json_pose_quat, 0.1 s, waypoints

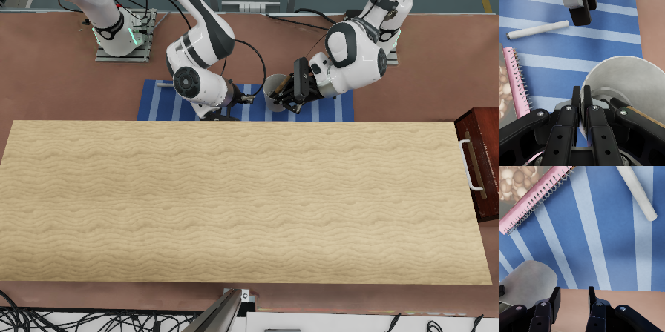R 338 -5 147, -38 34 -86, -30 -93 -23, 35. L 342 113 148, -10 -71 -69, -99 0 14, 7. Camera 880 27 1034, -32 -1 -95, -1 100 -1
{"right": {"position": [0.338, -0.005, 0.147], "rotation": [0.148, -0.956, 0.124, 0.219], "gripper": 0.035}, "left": {"position": [0.342, 0.113, 0.148], "rotation": [0.318, 0.668, -0.633, 0.228], "gripper": 0.007}}

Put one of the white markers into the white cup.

{"right": {"position": [0.362, -0.044, 0.114], "rotation": [0.085, -0.992, -0.030, 0.093], "gripper": 0.036}, "left": {"position": [0.342, 0.113, 0.147], "rotation": [0.319, 0.667, -0.633, 0.228], "gripper": 0.000}}
